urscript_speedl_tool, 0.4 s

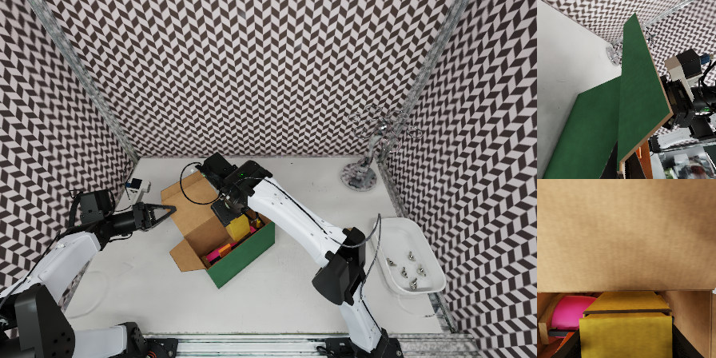R -110 593 369, -23 92 31, 76 -3 65, 63. L -283 580 363, 91 14 40, 29 -89 -36, 4. Camera 797, -1 77 64, 100 1 0

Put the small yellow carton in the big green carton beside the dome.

speedl(in_tool([-0.013, -0.002, 0.030, 0.00, -0.01, 0.00]), a=5) # right
rq_move(94) # right
speedl(in_tool([0.000, 0.000, 0.000, 0.00, 0.00, 0.00]), a=5) # left
rq_move(255) # left
